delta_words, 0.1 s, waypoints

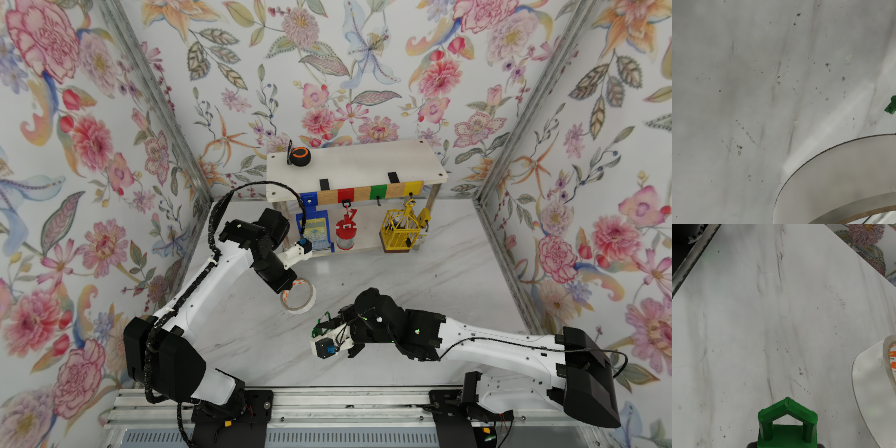R -41 687 239, -83 53 15, -21 -56 80, 22. L -136 693 360, 26 96 3, 68 -16 -72, 5. Camera 878, -1 77 64, 100 1 0

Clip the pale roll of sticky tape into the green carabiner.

R near 1 tipaway 0 close 22 L right 57 up 11 tipaway 4 cw 12 tipright 5 close 5
